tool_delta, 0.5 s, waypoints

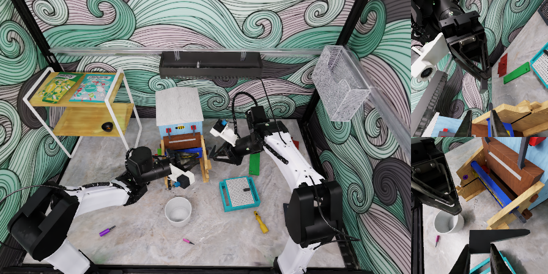R 38 658 473, -77 63 11, 33 26 91, 22. L -37 655 459, 92 7 39, 8 93 -36, 22. Camera 885, 0 76 65, 100 0 0

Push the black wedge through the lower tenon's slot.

R389561499518489444478 L511501493502461433501
